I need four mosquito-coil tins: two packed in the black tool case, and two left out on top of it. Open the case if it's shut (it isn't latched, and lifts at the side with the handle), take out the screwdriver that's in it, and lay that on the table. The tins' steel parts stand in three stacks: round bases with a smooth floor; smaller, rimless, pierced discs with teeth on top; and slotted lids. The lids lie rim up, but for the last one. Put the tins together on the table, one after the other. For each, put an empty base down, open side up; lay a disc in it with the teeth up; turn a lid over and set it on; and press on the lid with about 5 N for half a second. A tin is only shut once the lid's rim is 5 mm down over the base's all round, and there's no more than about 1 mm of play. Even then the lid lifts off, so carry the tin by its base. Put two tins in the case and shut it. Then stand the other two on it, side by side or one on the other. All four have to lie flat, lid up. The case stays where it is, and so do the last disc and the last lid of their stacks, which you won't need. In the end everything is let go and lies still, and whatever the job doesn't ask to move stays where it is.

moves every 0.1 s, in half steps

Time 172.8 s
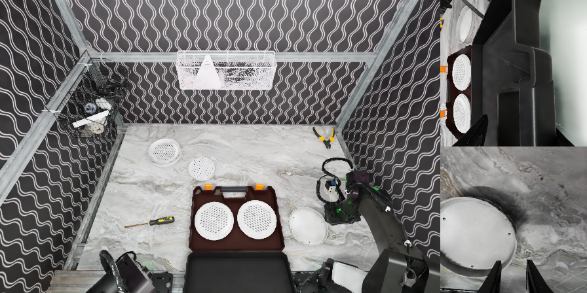C550 R597702332498599515600500509030 L514694253547572552499559419060

L499382556482502499495
L500388564482502497495
L498394570482502497500
L497398578482502497495
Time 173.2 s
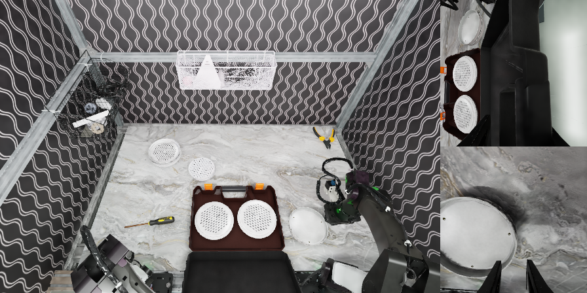C550 R597702332498599515600500509030 L515680259548578541500547411054

L497404582482502497500
L495410586482502497500
L493416587482502497500
L493422585478504497500
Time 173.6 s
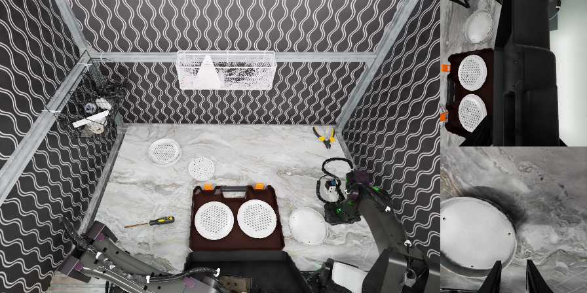C550 R597702332498599515600500509030 L515670270547581534502537407052

L495426580476506497500
L493434581474508498500
L495442580474510498500
L495452576474510496500
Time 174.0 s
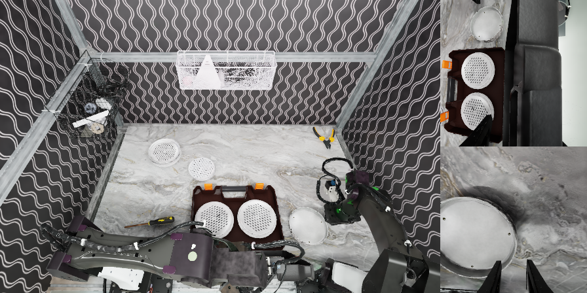C550 R597702332498599515600500509030 L515661286547586521505521402052

L496458570474512496500
L498470540482514497500
L499480512490516497500
L503488488496516496500
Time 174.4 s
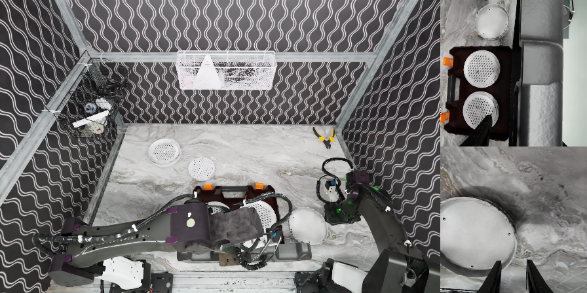C550 R597702332498599515600500509030 L514658295546588514505513401051

L505486488498514494500
L506486492498510494500
L508484492500510494500
L508484494500508494500
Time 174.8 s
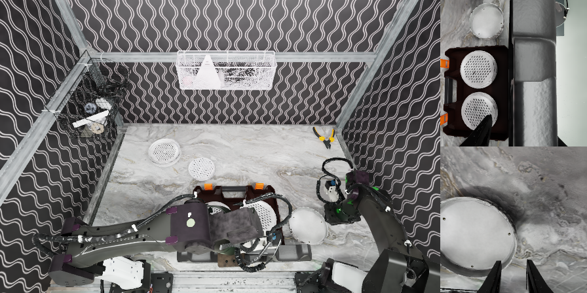C550 R597702332498599515600500509030 L513658294546588511502512401051

L508484498500504492500
L508484500500502492500
L508484502500500492500
L508486502500498492500
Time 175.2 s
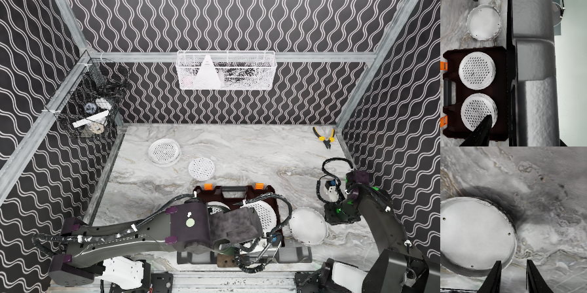C550 R597702332498599515600500509030 L513658293546588510499511401051

L506486504502498494500
L506488504502498494500
L506488504502498494500
L504492504
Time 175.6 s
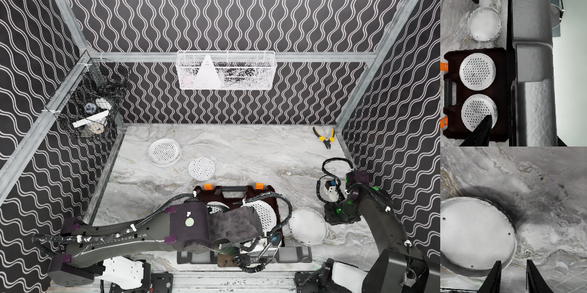C550 R597702332498599515600500509030 L514657293547588510499511401051

L504494504
L504494502
L504494502
L502496502
hold
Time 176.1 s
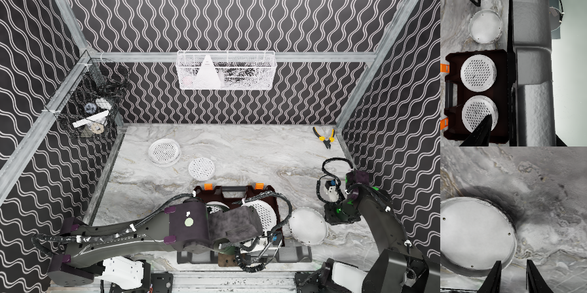C550 R597702332498599515600500509030 L514657293548587510499512401051

hold
L500494528492498498500
L501490556484498499500
L501488578476498499500
L502500574472506504500
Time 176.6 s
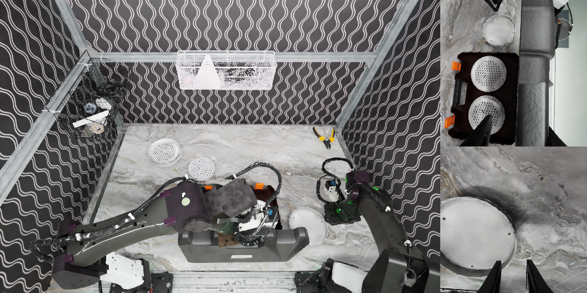C550 R597702332498599515600500509030 L514652306552585510508507401051

L502520562464512508500
L499534554458518508500
L497544550456518507505
L497550546456518505505
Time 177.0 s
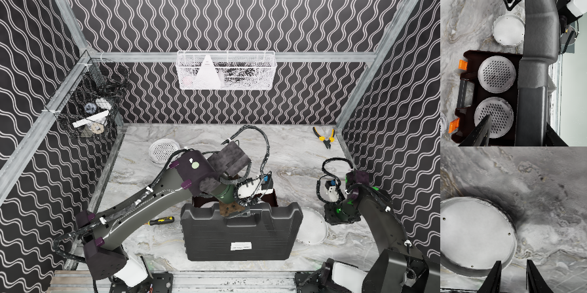C550 R597702332498599515600500509030 L514653322552585500510494401054

L496556538460520504509
L498558536464520502506
L498562534466518500509
L500566534468516500506
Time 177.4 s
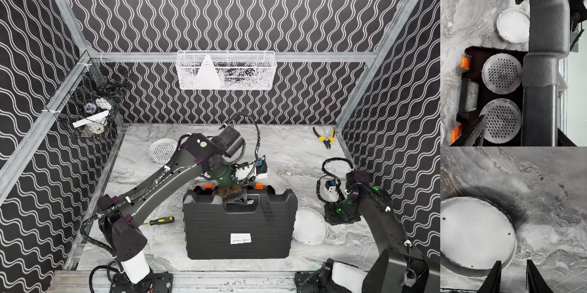C550 R597702332498599515600500509030 L514660335552585491508484402065

L500570532468514498510
L502572532468514498507
L504576528466512496510
L506576526466512494506
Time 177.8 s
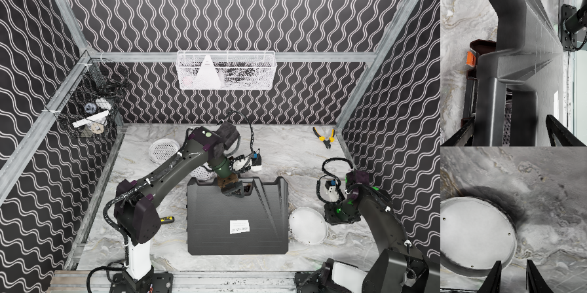C550 R597702332498599515600500509030 L513669345551585485508478403076

L507578516463512492509
L507578514461512492506
L508574506461510490507
L508570498461508490500
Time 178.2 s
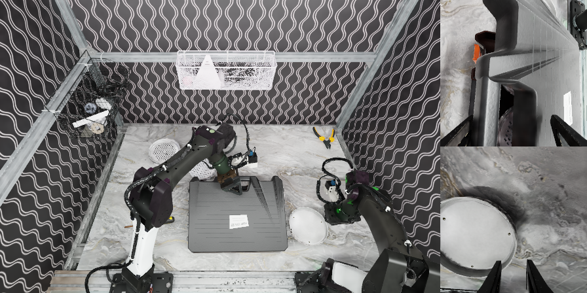C550 R597702332498599515600500509030 L513683355552582476507469405087

L509564485459508490505
L509560483459508490500
L511558479457508491500
L508556473455506491500
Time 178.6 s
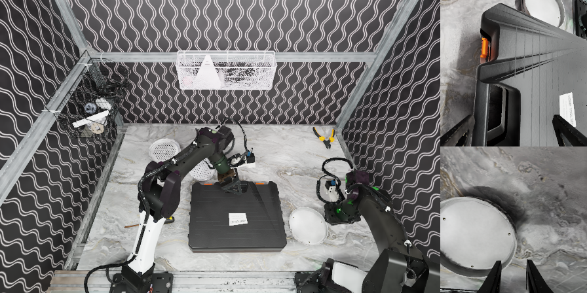C550 R597702332498599515600500509030 L513692359553579470505461408091

L506552470455506493500
L502552472457504493500
L499538478463502492500
L497528480467500490500
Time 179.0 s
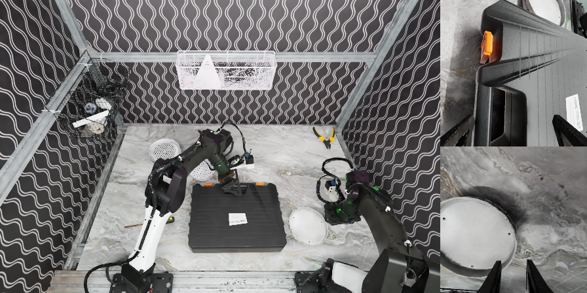C550 R597702332498599515600500509030 L514698361555575464504454411091

L499516482471498488500
L501510486473498486500
L503508488473496486500
L503508490475496485500
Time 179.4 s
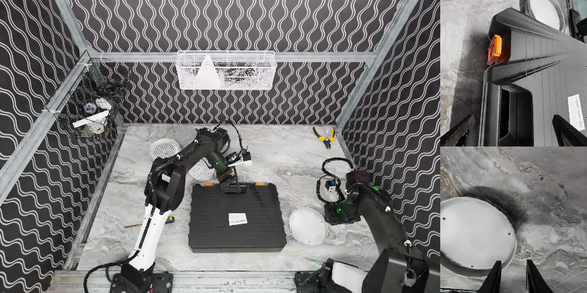C550 R597702332498599515600500509030 L513697364559572464504453412091

L493494488469476490500
L483480487466458494500
L471464484460442498500
L469436490464432498500
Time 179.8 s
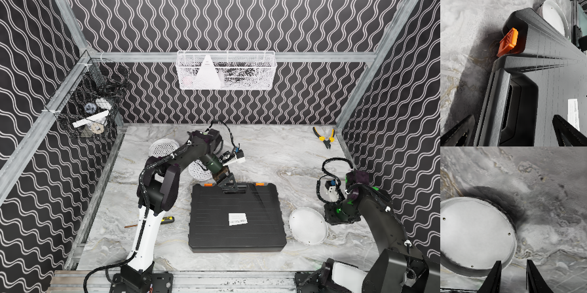C550 R597702332498599515600500509030 L508697366565570471522446419091

L485436491472450494500
L501460488477470491500
L509492479477488491500
L506516470474496496500
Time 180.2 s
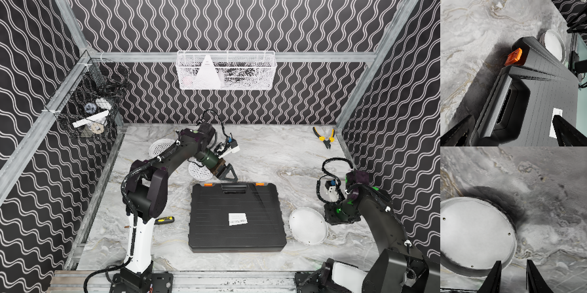C550 R597702332498599515600500509030 L507688369571569483535445424091

L504518464474500496500
L504514464476502495500
L504514468480502495500
L502510474484502497500
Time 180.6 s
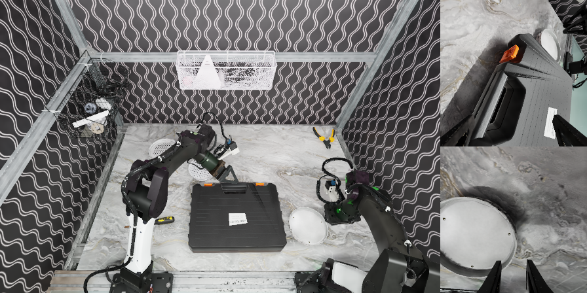C550 R597702332498599515600500509030 L507689366572566479534440428091

L503508484490502499500
L502506492494502500500
L500506496
L500506500
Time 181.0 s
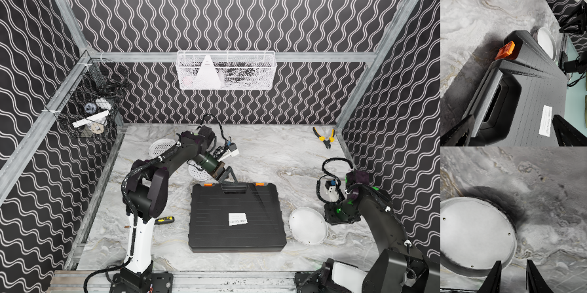C550 R597702332498599515600500509030 L507689364573565476534436430091

L500506502
L500504504
L500502504
L500498504
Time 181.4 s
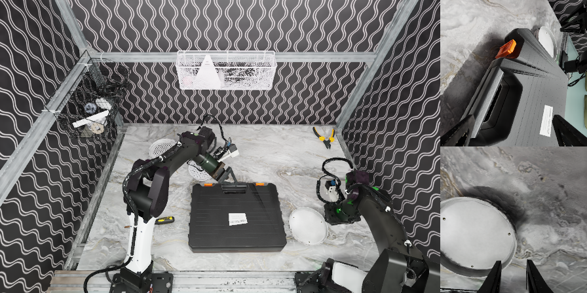C550 R597702332498599515600500509030 L507690364572565475534436431091

L500498504
L500498504
L500498504
L500498504
L500498504
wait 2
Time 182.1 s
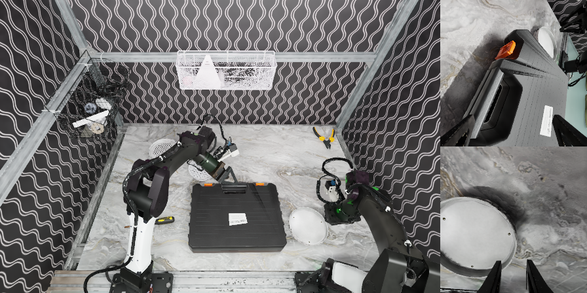C550 R597702332498599515600500509030 L507690364572565476533436430091

hold
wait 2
L477486515495476510500
L456472529489450519500
L432464540484424527490
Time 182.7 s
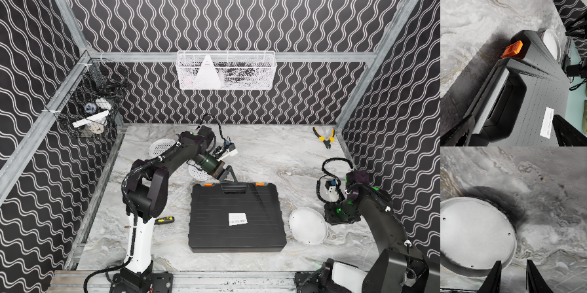C550 R597702332498599515600500509030 L505690366571568480544436437089

L413452549482406531490
L407454560480396531487
L407470562478392531492
L405492558472390530488
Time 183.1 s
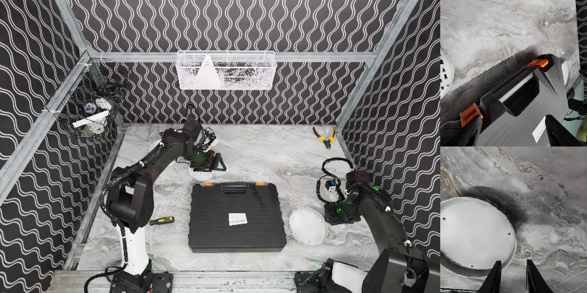C550 R597702332498599515600500509030 L492684374563578504575441471073

L403504554470388528491
L399516554469386526488
L399522554471384524492
L401554550473386520489
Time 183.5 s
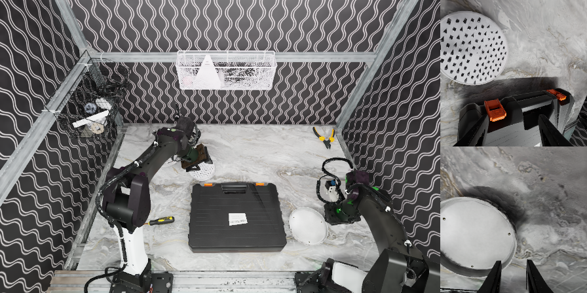C550 R597702332498599515600500509030 L481688381548586517585450516059

L403588550475388518492
L418604541479406513493
L432602536483422513500
L454568527490446509500
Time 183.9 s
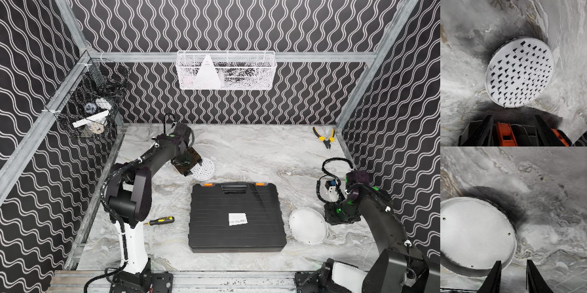C550 R597702332498599515600500509030 L470702386531593522571463560050

L469532520498466506500
L479508513504478504500
L483504509504486504500
L482504505502488504500
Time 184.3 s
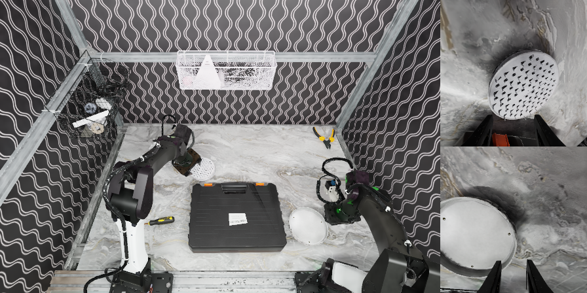C550 R597702332498599515600500509030 L469704388528593524566463566050

L482506501500490504500
L484504499500492504500
L490500499500494502500
L496496500
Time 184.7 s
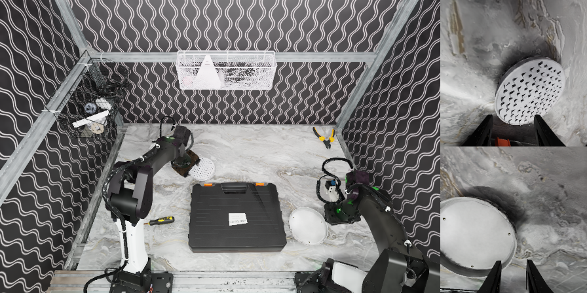C550 R597702332498599515600500509030 L467706388526593524564465568050

L500492502
L500492502
L502492500
L502492500
L502492500
L502492500
L502494500
L502494500
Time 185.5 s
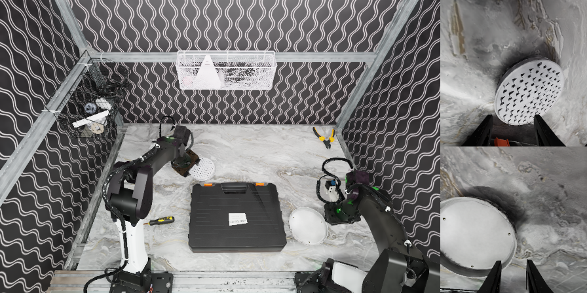C550 R597702332498599515600500509030 L466705388525593525563464569050

L500496500
hold
hold
hold
R502528500 L500516498
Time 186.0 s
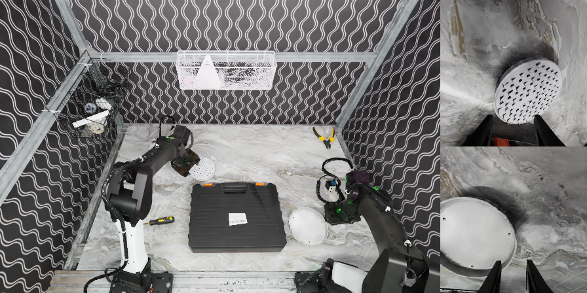C550 R597702332498599515600500509030 L466705388526593526563464569050

R506554500 L498534496
R506568498 L498542496
R506564500 L500540498
R505546510506498498494 L500536506
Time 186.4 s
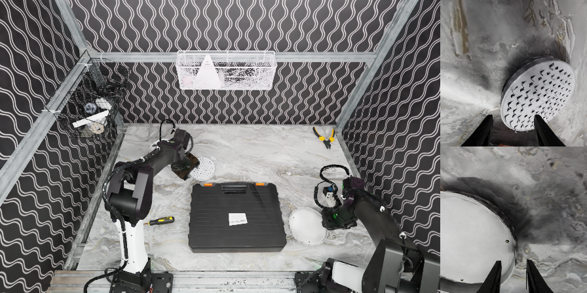C550 R597711330498599513600501508029 L466709387525593525563464569050

R505538514508498498494 L502538508
R503524510506498498500 L502534506
R502514508 L500530504
R502508504 L500528500
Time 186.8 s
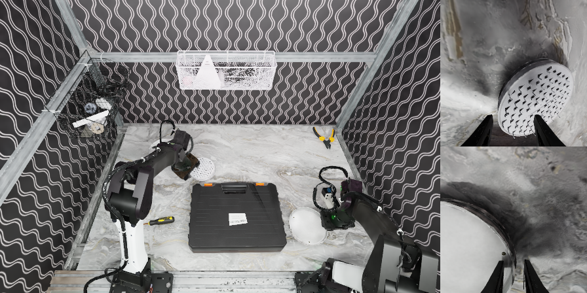C550 R597714332499599516600500508024 L466710388526592528563462568050

R500508500 L500528498
R500508498 L500530496
R498508496 L500528496
R498506496 L500528496494500502500
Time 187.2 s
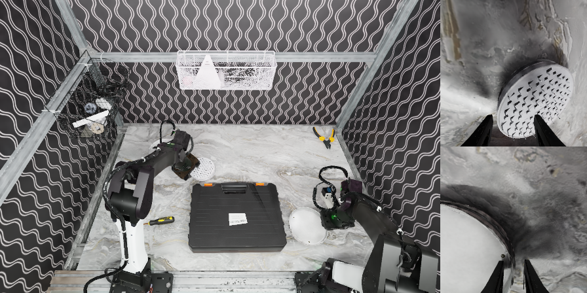C550 R598715332499599516600500508024 L466711388526593528563462568050

R500504496 L500524496
R498504496 L500514496
R498504496 L500506496
R500504496 L500506496
R500504496 L500506496
R498504496 L500506496
R498504496 L500506496
R498504496 L500506496
R500504496 L500506496
R500504496 L498506496
R498504496 L498506496
R498504496 L498506496
R500504496 L498506496
R500504496 L498506496
R498504496 L498506496
R500504496 L498504496
R500504496 L498504496
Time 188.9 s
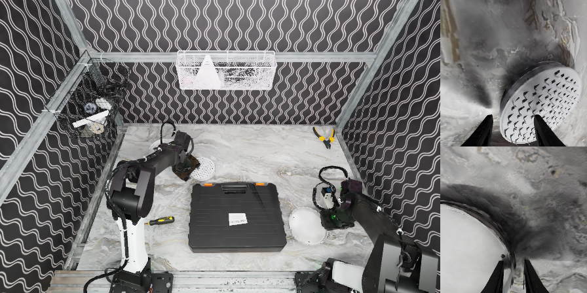C550 R597715332499599516600500509024 L466713388526593527563463568050

R498504496498500502476 L496506494506500494492
R500502496498500502476 L493506490511500487492
R502504494498500500490 L491506485515500483490
R504502494 L487504481515500481494
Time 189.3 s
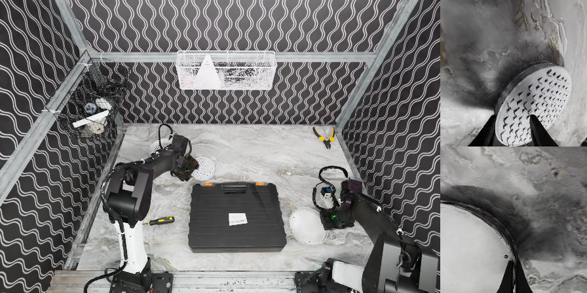C550 R597715333497599517600501510004 L467713390531588535561453564040

R502502494 L485504477513500483492
R502502494 L483504477513500483494
R502476494 L485502479513502481493
R502448494 L487502479513502481495
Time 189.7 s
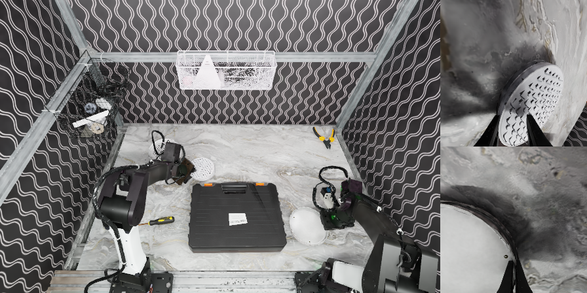C550 R597715332498599516600501509004 L466713388541579545554439557032

R500420502 L489500481513502481494
R497394520 L491500483515500481495
R487372555 L491500483515500481494
R476362576 L493500482515500481500
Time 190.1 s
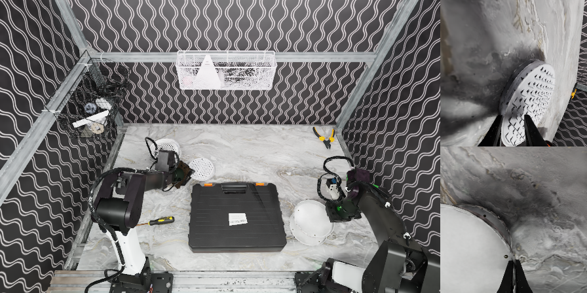C550 R599703335500599516600499509004 L465713388548570553549429550028

R452372601 L493500484513500481500
R437390614496504504497 L495498484513500479500
R415430617494506504497 L495498486515500479500
R403456622496510504497 L497498488515500477500
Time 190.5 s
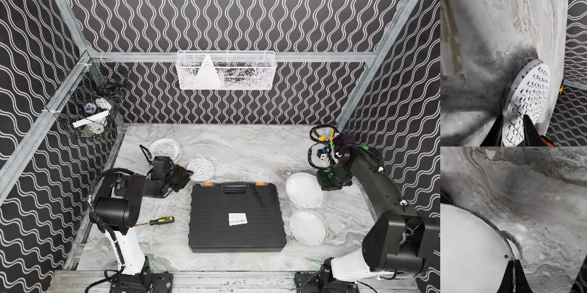C550 R589686358499599516599499514004 L464713386554558560541419542025

R395476624498510504497 L500498492517502477500
R394478633500512504497 L500496496517502477500
R400476632502512504497 L502496496511502481500
R405474624504512504497 L502494498505502488500
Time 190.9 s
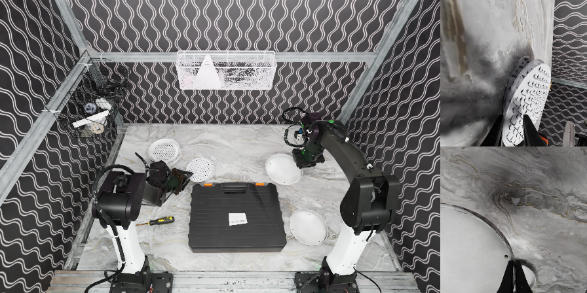C550 R573686381499599514599499513004 L463714386559548565533412535025

R416476601502510502497 L502482496507502488485
R425478585500508502497 L498470494513502485485
R428494568498506502497 L498462492515502481488
R431512556498506502497 L498454494517504481491
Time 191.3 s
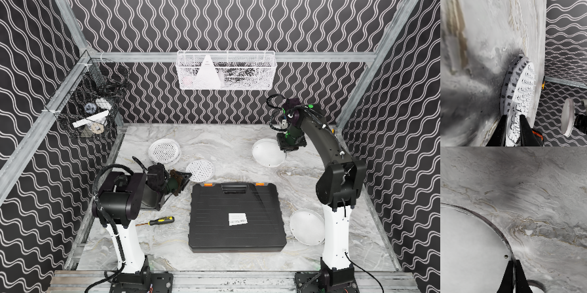C550 R562685399499599517599499511004 L463712384561541568527409531017

R441546526496504502497 L500442502517504483491
R450570503 L502434504515504487492
R465584484 L502428506513504489490
R471580486508504504497 L502420506515504489490
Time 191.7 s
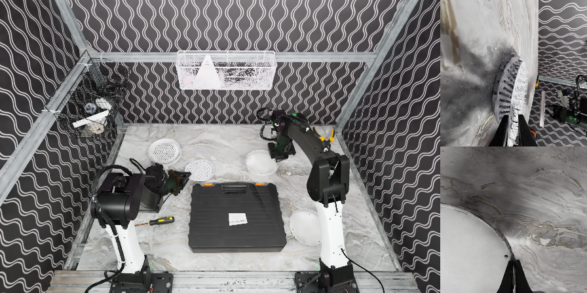C550 R558705395502600504599497510004 L463708384563536569523407528014

R472552498520504507497 L502416506515504491490
R469526512531502508497 L502418504514504491495
R466488530533502510497 L502434502510506493500
R468466536529502508497 L502446502510506495500
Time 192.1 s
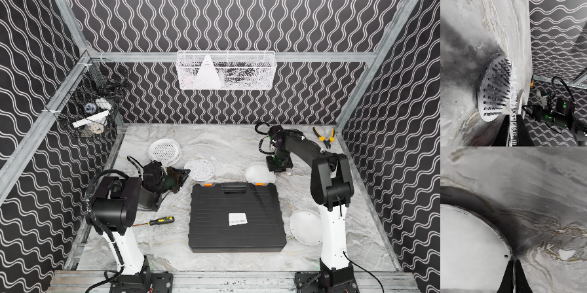C550 R558716391502600506600497509004 L462703384563534570520406527011

R472462534522502507497 L504448504512506495500
R475462525516500507497 L504448506514506495500
R477462517514500505497 L504448506514506495500
R477462513512500505497 L504448506514506495500
